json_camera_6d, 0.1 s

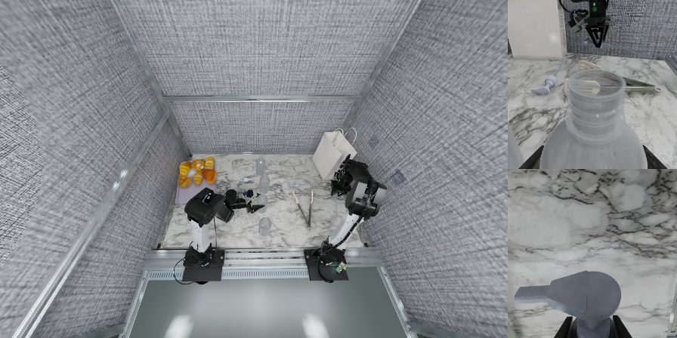R 501 155 930, -5 69 72, 98 17 -10, 29. L 42 181 863, 98 -8 19, 18 77 -61, 64. Camera 905, 0 -62 -79
{"right": {"position": [0.501, 0.155, 0.930], "rotation": [0.188, -0.706, 0.683, 0.981, 0.168, -0.097], "gripper": 0.029}, "left": {"position": [0.042, 0.181, 0.863], "rotation": [0.094, -0.634, -0.767, 0.185, 0.769, -0.613], "gripper": 0.064}}

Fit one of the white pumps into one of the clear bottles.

{"right": {"position": [0.463, 0.136, 0.899], "rotation": [0.119, -0.770, 0.627, 0.988, 0.157, 0.006], "gripper": 0.025}, "left": {"position": [0.042, 0.184, 0.864], "rotation": [0.103, -0.640, -0.762, 0.185, 0.765, -0.617], "gripper": 0.060}}
